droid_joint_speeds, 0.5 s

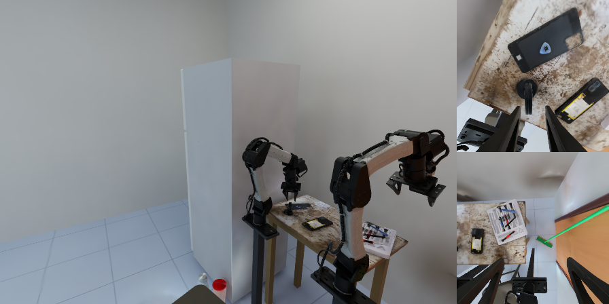R joints -13 78 98 -84 -7 -10, 277 -276 305, 46 1 -89, -2 -100 -2, 94. L joints 3 74 50 -57 -1 -33, 233 243 89, 16 2 -99, 58 -81 8, 37. Camera -649 -558 648, 49 84 -24, 86 -51 0

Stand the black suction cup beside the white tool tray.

[0.00, 0.00, 0.00, 0.00, 0.00, 0.00, 0.00, 0.02, 0.29, 0.00, 0.01, 0.01, -0.01, 0.62]
